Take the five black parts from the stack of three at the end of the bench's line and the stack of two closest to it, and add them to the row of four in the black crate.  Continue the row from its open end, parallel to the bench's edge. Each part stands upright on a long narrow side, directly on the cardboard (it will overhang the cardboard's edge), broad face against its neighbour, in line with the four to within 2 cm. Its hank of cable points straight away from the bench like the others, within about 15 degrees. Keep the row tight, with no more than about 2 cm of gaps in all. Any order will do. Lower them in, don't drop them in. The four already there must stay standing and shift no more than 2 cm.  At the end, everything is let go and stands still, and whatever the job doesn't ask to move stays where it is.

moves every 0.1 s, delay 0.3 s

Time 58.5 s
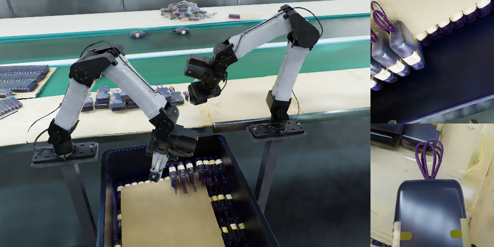C537 R511655492475586543587501549060 L481682442493586551405478523059

R473498467482478498490 L490469500519517505500
R474498467482477498490 L491468500519517505500
R475498467482477498490 L491468500519516505500
R475498467482478498490 L492467499519516505500
R475498467481478498490 L491467499519516505500
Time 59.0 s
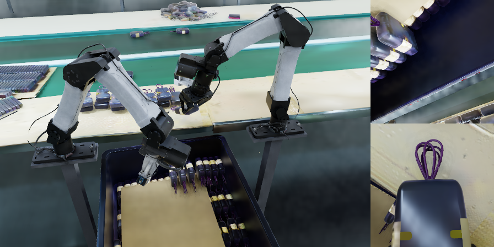C537 R502659480474595517572507569060 L478676439499574567412467535059

R475497466481478498490 L490467499520517506500
R475497467481478498490 L490467499520517506500
R476496466481478498490 L491466499520517506500
R477496465480478498490 L492466500520517506500
R478497465480478498490 L492466501520517506500
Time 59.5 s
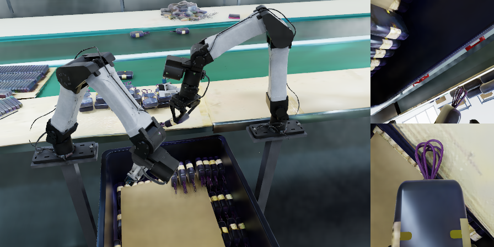C537 R493662468479597491552519583060 L475671436509561579422455544059

R481494465482480498490 L496471508517514505500
R484492466484483498490 L500476513514512504500
R488489469486486498490 L503480516512509503500
R491488472488488499490 L505483514510508501500
R497490478491492499490 L506485510507506500500
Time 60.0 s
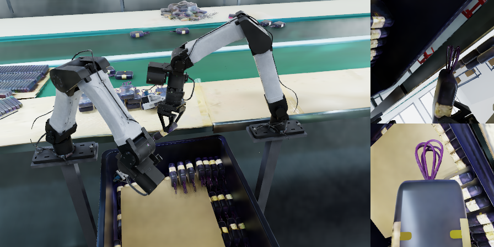C537 R483665457488594468533534588060 L472665434520547586434442547059

R499489481493495499490 L506486509505505499481
R499488483494497499490 L507486508504504499481
R497487483495497500490 L506487510504503499489
R496487483495498501490 L506488510504503499500
R497488484496499500490 L505488509503503500500
